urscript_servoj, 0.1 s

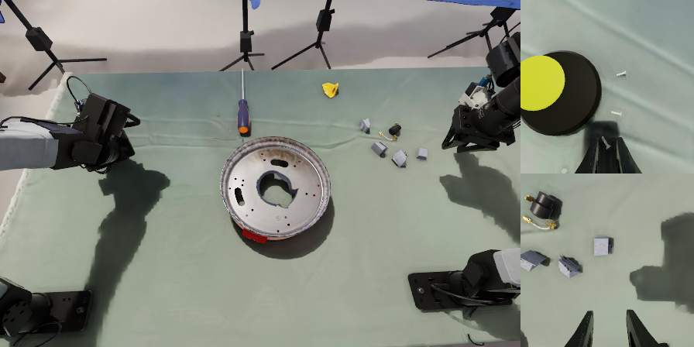R joints -6 92 72 -68 0 12, 286 -454 108, 3 0 -100, -31 -95 -1, 32. L joints -26 100 49 -16 -28 -45, 357 342 19, 53 27 -80, 44 -90 -2, 18. Camera -9 12 589, 45 -5 -89, -5 -100 3
servoj([-0.1023, 1.6063, 1.2582, -1.1934, -0.0054, 0.2154]) # right
rq_move(166) # right
servoj([-0.4451, 1.7425, 0.8620, -0.2712, -0.4935, -0.7864]) # left
rq_move(206) # left

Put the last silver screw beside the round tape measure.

servoj([-0.0984, 1.5820, 1.2641, -1.1971, 0.0006, 0.2190]) # right
rq_move(167) # right
servoj([-0.4468, 1.7211, 0.8604, -0.2689, -0.4950, -0.7877]) # left
rq_move(203) # left
